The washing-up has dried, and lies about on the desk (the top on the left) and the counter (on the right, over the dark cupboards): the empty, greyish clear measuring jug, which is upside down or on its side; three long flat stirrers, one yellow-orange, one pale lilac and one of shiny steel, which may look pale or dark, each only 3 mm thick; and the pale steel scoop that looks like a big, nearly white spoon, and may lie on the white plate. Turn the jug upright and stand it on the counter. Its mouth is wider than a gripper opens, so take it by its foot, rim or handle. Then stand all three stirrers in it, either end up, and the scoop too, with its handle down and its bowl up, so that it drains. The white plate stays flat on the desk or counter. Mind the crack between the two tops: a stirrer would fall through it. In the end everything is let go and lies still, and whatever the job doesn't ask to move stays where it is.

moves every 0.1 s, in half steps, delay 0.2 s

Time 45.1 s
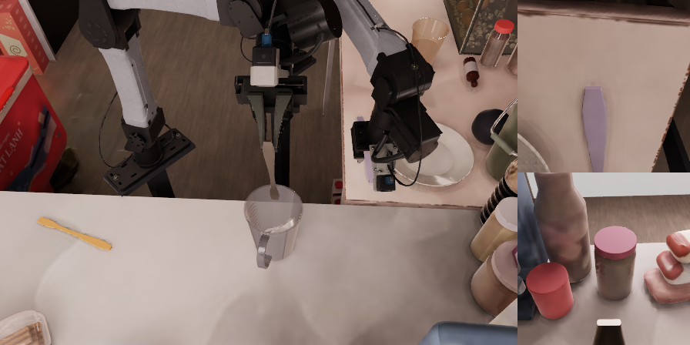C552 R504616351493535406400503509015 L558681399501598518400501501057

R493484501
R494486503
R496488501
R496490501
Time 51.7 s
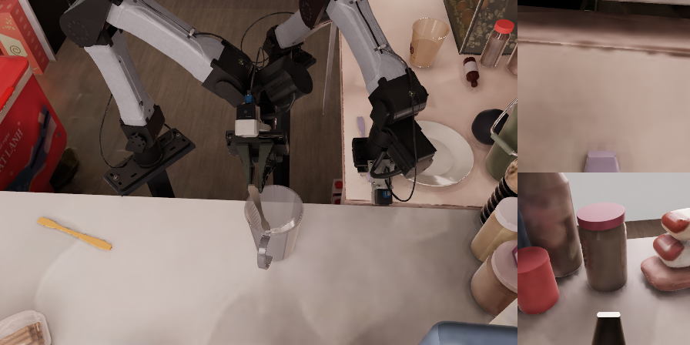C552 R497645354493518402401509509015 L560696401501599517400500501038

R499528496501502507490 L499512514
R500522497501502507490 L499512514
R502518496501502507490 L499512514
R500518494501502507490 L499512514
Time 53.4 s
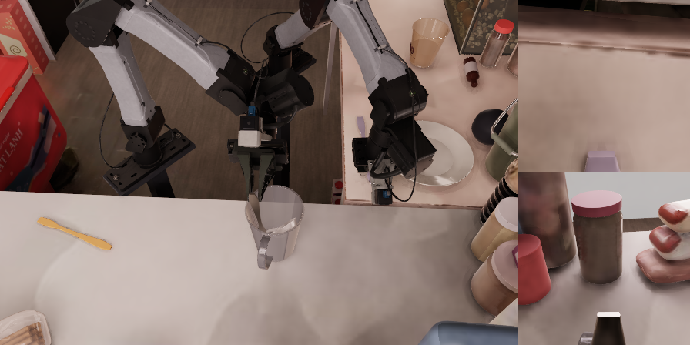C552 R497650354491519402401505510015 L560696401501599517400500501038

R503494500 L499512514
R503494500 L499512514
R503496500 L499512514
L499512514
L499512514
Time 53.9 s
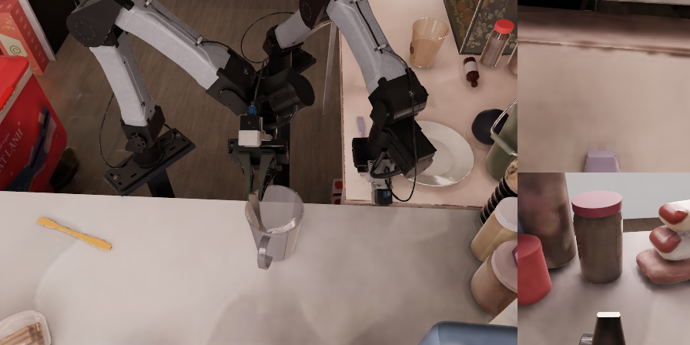C552 R497650354491519402401505510015 L560696401501599517400500501038

L499512514
R500498500500500500522 L499512514503498500461
R500500500500500500522 L501512513503498500461
R500500500500500500517 L502512514503498500484
L502512514503498500484
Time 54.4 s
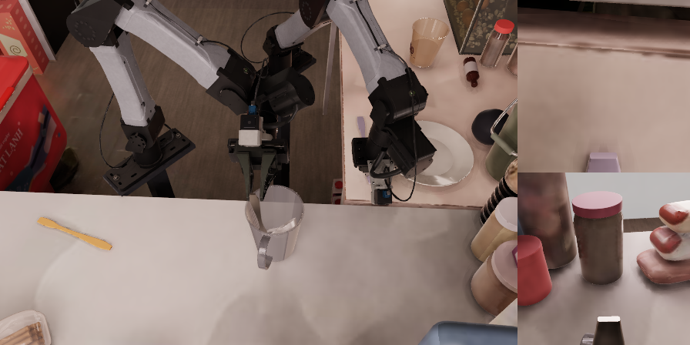C552 R497650354491519402401505510027 L560696401500599517400500501016

L502512514504498499484
L502512514
L502512514
L502512514
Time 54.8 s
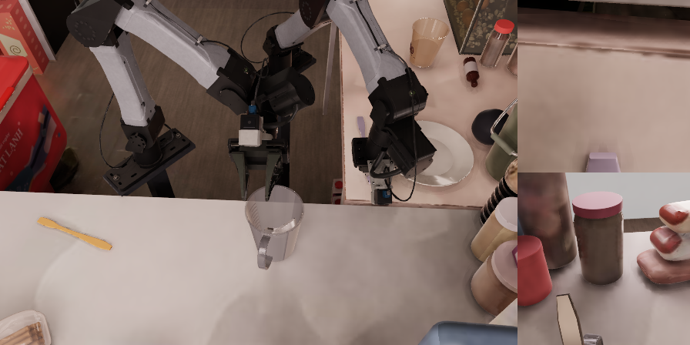C552 R497650354491519402401505510036 L560696401500599517400500501016

L502512514
L502512514
L502512514
L502512514
L502512514
L502512514
R501492510 L502482514
R502486520 L501452513501498499490
R505478523 L504432507
R511472527495500488500 L505410479486498494490
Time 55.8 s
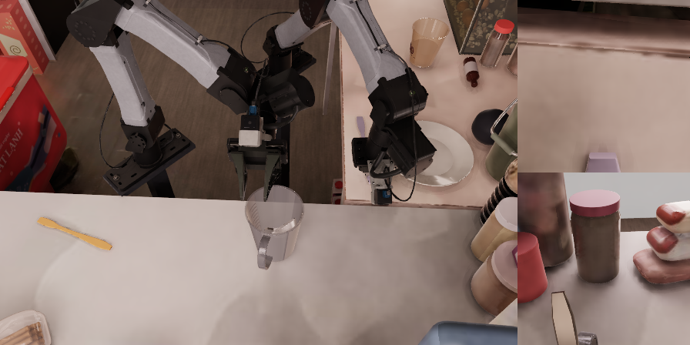C552 R496650354490520403401501510036 L559695402499598518400499501017

R510472529496500487500 L505396458476496492490
R510474529496500487500 L498388450472496493490
R510482520496500484500 L498406462475496493490
R506482522498500486500 L489406456471496494490
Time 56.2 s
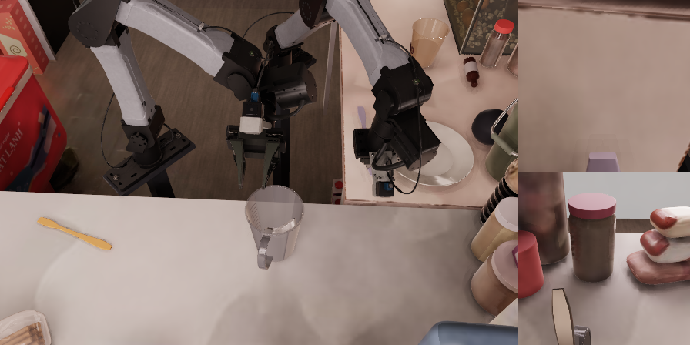C552 R496647358490520403401498510036 L559689401499598519400499501017

R497480527502498493500 L478402449469496496490
R497474532503494492500 L473390438463496495490
R503480524502496487500 L473402446468496497490
R493486520508494490500 L471400451466498498490
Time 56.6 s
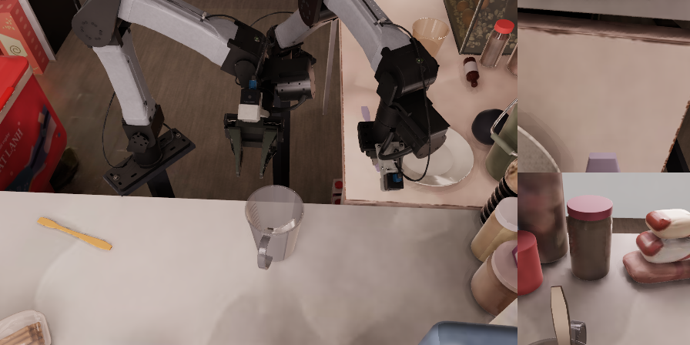C552 R495643362490521403401497510036 L560679395502600509400502500017

R485488516512492492500 L468394450465496500490
R475490520517488498500 L466384442459498500490
R475494517514488503500 L467398455465498500490
R464514511519484515500 L464398457465498500490
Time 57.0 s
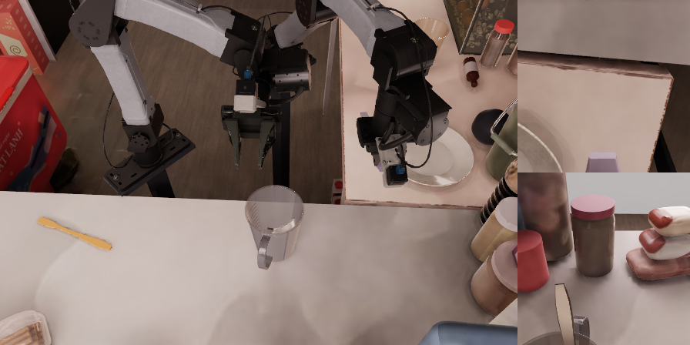C552 R495640364493524403400501508036 L558670387503600497400503498017

R454530506526480522500 L461392457463498501490
R456528505524480524500 L464396460463498501490
R450530502527478527500 L457390458460500504490
R445542499533474530500 L455386457457500504490
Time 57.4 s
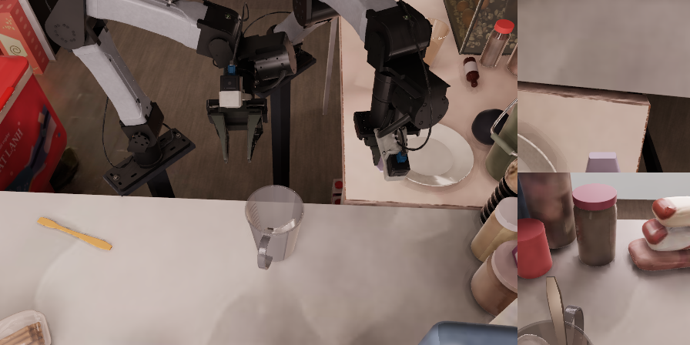C552 R490639365499531405400500501036 L556661380504599484400504498017

R455540501528476528500 L462394461460500501490
R453542505531472528500 L455388463456502502490
R449548503535468530500 L454380461452504503490
R438554503541464533500 L445376464450504505490
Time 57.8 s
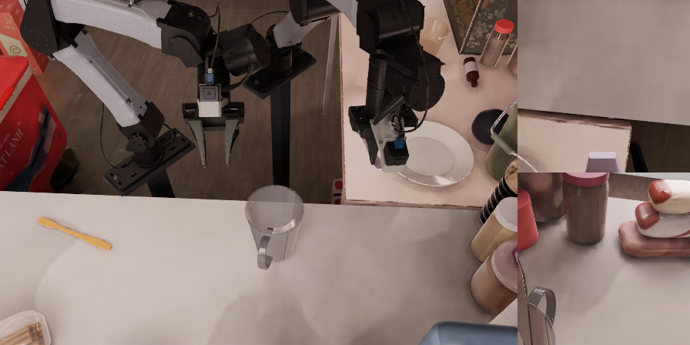C552 R482640364503541409400494494036 L552654375503596473400502497017

R439554507542460532500 L439382472453506508490
R443562512545456535500 L436396477457508509490
R447568513545452535500 L436406483458510511490
R451568515547450530500 L435412489458510511490
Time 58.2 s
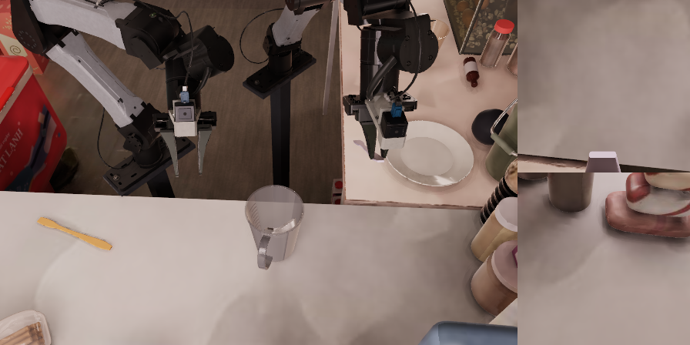C552 R469644362505558418403484483036 L548639366504586449400503498017

R454568518548448529500 L432412494460512512490
R458566516547446528500 L431414501460512512490
R464564517546444523500 L430414504458514514490
R464560514544442519500 L429420511458516514490
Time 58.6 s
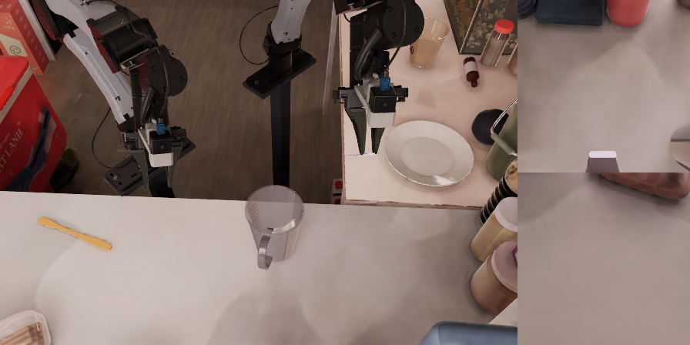C552 R455651360502575434408476469036 L542631360500574432400501502017

R465554513543442518500 L429426514460518512490
R466548507540442515500 L426432519463518512490
R467542500536444513500 L425436522463520512490
R463538495534446510500 L424442526463520512490
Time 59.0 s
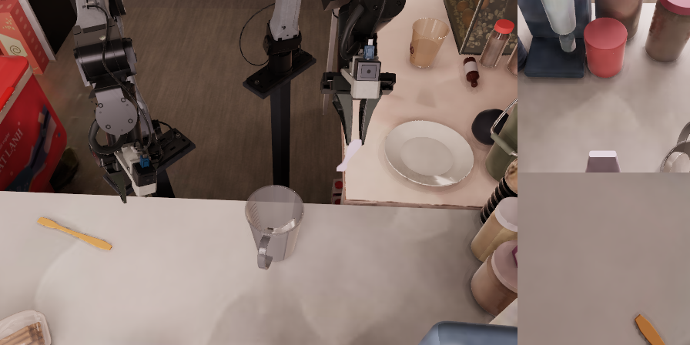C552 R442661362499590456417474450036 L536623358494557418400499507017

R459534494532448511500 L425446531463522512490
R455536492532450511500 L423452538465522513490
R452538492531452513500 L423456543467524511490
R452538492531456513500 L426460546468524510490
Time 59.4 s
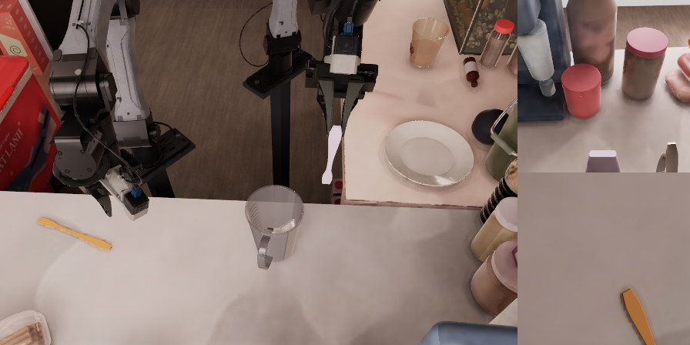C552 R432669361496597478430482431036 L528617359486538409401499515017

R454534494528462513500 L431464546471522510490
R459528494522468512500 L439470542476520509490
R475516496512476508500 L452474536485516508490
R479512495510480505500 L457476533487514506490
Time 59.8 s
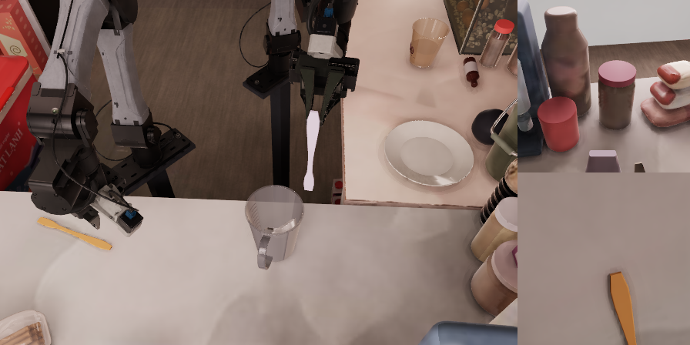C552 R424675361492600495443491418036 L520615362477522405403500523017

R480512493508484503500 L459472532486514505490
R481514491508486503500 L459470535484514504490
R485514492507486502500 L462470532486514505490
R486510491504488502500 L463470531487512504490
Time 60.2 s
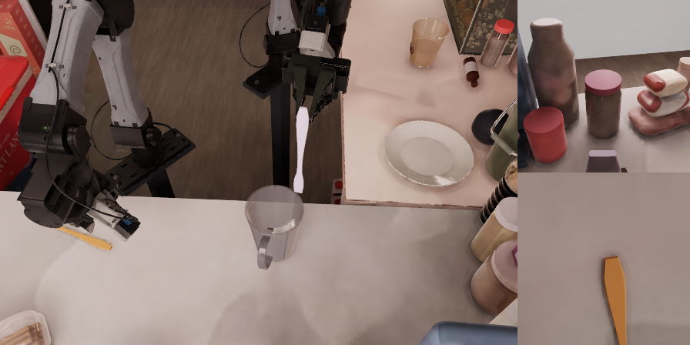C552 R420678361488599502450495413036 L517615364473517405404499527017

R488510492504488502500 L465472530487512504490
R488510492504488502500 L463472531487510504490
R488510492504490502500 L466472531487510504490
R490508492503492500500 L470474530490510504490
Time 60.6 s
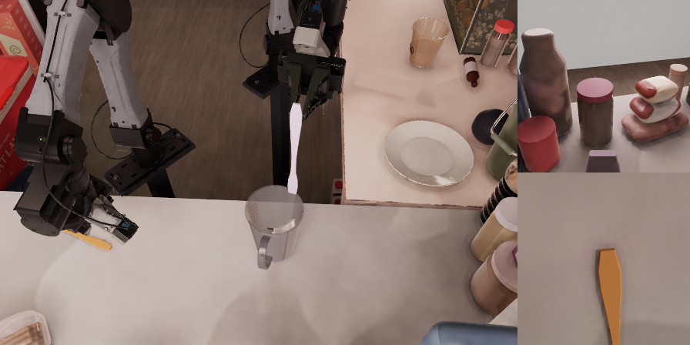C552 R417680361485599505454498411036 L515615365470512405405500530017

R496504493501494499500 L473472527491508502490
R502502493500494497500 L476472524494508503490
R503502492 L478470523493508501490
R503502494 L478470523491508502490
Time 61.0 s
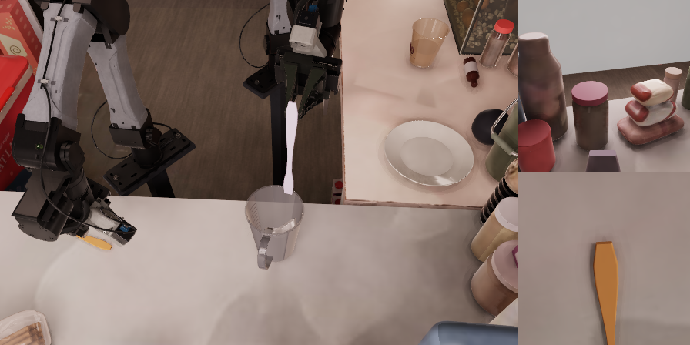C552 R415681360483598508456499410036 L514615366469510405405500531017

R503502494 L478470523491506502490
R504502496 L481474520494506503490
R504500496 L488486511
R503500497 L496500504
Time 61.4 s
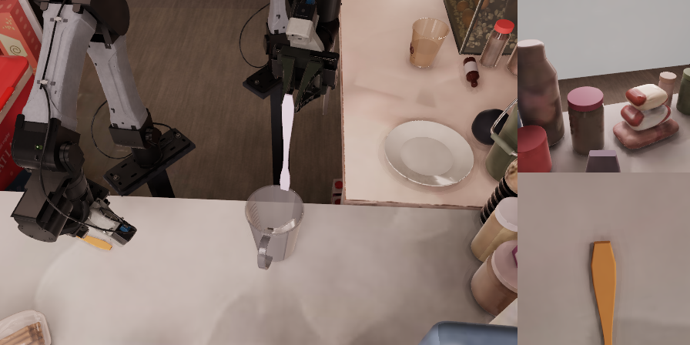C552 R415681360483598507457499410036 L512612368467507406406500533017

R503500497 L499506499
R504502499 L500506497
R504502499 L501504499
L501504499
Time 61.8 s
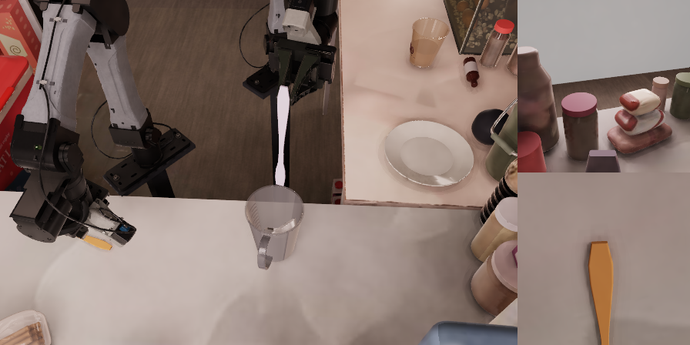C552 R415681360483598507458499409036 L511611369466506406406500534017

L500504497
L501504499
L501504499
L500504497
